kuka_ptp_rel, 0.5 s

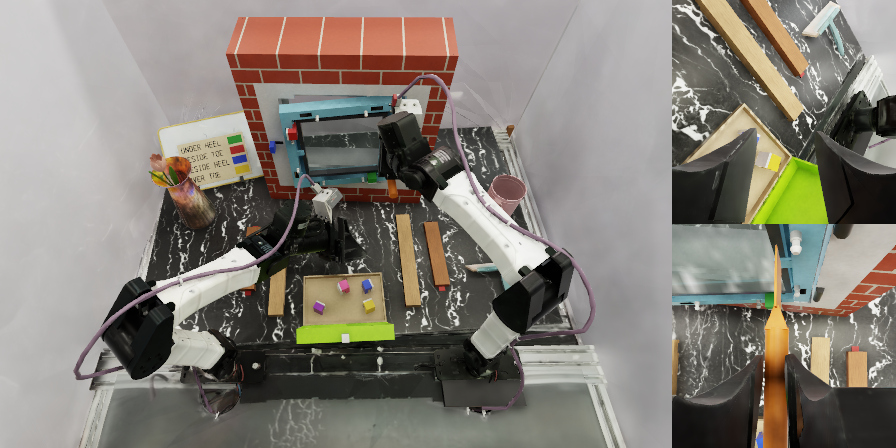R joints 33 93 98 -44 22 23, 388 -104 296, 81 8 -58, 4 -100 -8, 18. L joints -43 77 47 3 22 -33, 230 -20 183, 35 -84 -42, -57 -55 62, 46. Camera -179 -1 964, 52 3 -85, -1 -100 -4

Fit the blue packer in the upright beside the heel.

R: GRIP(0.0)
L: PTP_REL {A1 -5.52, A2 9.52, A3 13.67, A4 -17.94, A5 -5.06, A6 15.97}
L: GRIP(46.1)
